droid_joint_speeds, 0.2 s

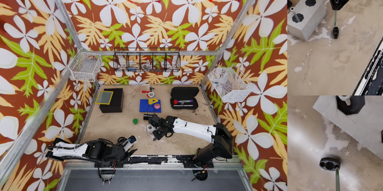R joints 60 90 65 -54 1 20, 159 -32 91, 10 17 -98, 65 -76 -6, 8. L joints -95 23 32 -54 -27 -25, 64 130 157, 40 -66 -63, -85 -52 0, 52. Camera -125 60 896, 63 1 -78, 0 -100 -1

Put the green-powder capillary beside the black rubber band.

[0.01, 0.01, -0.08, 0.08, 0.00, 0.00, 0.95, 0.00, 0.00, 0.00, 0.00, 0.00, 0.00, 0.44]
